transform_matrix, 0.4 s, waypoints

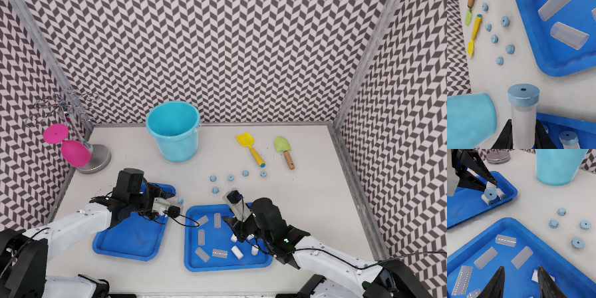R 236 -69 119, 54 67 -50, 76 -65 -5, 36. L 308 128 97, 47 -57 -68, -70 23 -67, 22. Camera -124 -63 881, 64 1 -77, 0 -100 -1
right matrix: 0.358 0.759 0.544 0.236 0.351 -0.649 0.675 -0.069 0.865 -0.051 -0.499 0.119; gripper: 0.036
left matrix: -0.535 -0.704 0.467 0.308 -0.793 0.227 -0.566 0.128 0.292 -0.673 -0.679 0.097; gripper: 0.022

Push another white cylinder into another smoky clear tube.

right matrix: 0.530 0.821 0.214 0.176 0.757 -0.571 0.318 -0.134 0.383 -0.007 -0.924 0.089; gripper: 0.035
left matrix: -0.232 -0.969 0.086 0.262 -0.949 0.206 -0.240 0.218 0.215 -0.137 -0.967 0.077; gripper: 0.017
